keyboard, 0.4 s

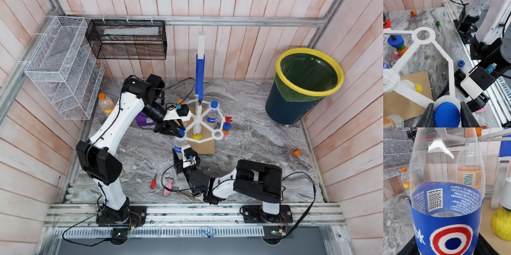R -42 804 365, -40 2 92, 91 9 40, 51. L -36 675 377, 71 64 -29, -28 -11 -95, 29. Camera 947, 1 86 50, 100 -1 0

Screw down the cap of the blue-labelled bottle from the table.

R> a1 r2 s1 e1 z29 L> d1 r1 z11
